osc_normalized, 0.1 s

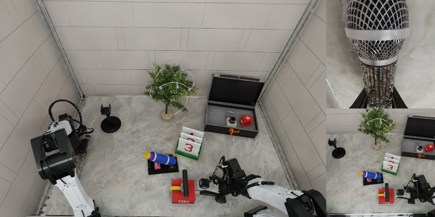R 135 -133 27, 1 71 -70, -100 2 1, 3. L 323 457 27, 3 0 -100, -2 -100 0, 35. Camera -129 54 922, 65 -1 -76, 0 -100 1

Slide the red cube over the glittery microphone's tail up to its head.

[-0.001, -0.017, 0.011, 0.000, 0.000, 0.000, 0.94, 0.011, -0.017, 0.064, -0.003, -0.001, 0.091, 0.61]
